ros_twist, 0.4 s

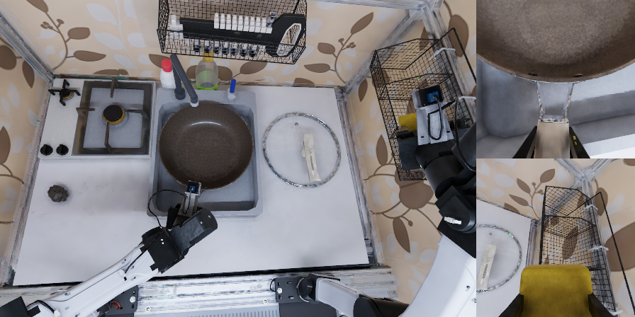R 347 -409 465, 77 -38 -52, 1 -80 60, 52. L 253 52 102, 60 -12 -79, -20 -98 -1, 28. Camera 143 9 862, 32 -13 -94, -4 -99 12

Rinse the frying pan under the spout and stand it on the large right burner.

right_twist: {linear: {x: 0.005, y: -0.122, z: 0.006}, angular: {x: -0.13, y: 0.06, z: -0.11}}
right_gripper: {position: 0.041}
left_twist: {linear: {x: 0.000, y: 0.000, z: 0.000}, angular: {x: 0.00, y: 0.00, z: 0.00}}
left_gripper: {position: 0.000}
